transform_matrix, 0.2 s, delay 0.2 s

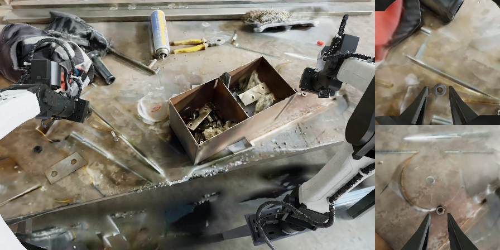R 374 -542 48, 38 -24 -89, -52 -85 0, 31. L 453 203 25, 36 -20 -91, -48 -88 0, 40. Camera 3 -6 700, 43 -14 -89, -23 -97 4
right matrix: 0.761 -0.523 0.384 0.374 -0.465 -0.852 -0.238 -0.542 0.452 0.003 -0.892 0.048; gripper: 0.031
left matrix: 0.800 -0.482 0.357 0.453 -0.439 -0.876 -0.200 0.203 0.409 0.003 -0.913 0.025; gripper: 0.040

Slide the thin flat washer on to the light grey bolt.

right matrix: 0.761 -0.522 0.384 0.374 -0.465 -0.853 -0.237 -0.541 0.452 0.002 -0.892 0.048
left matrix: 0.809 -0.482 0.336 0.444 -0.440 -0.876 -0.196 0.204 0.389 0.011 -0.921 0.013; gripper: 0.041
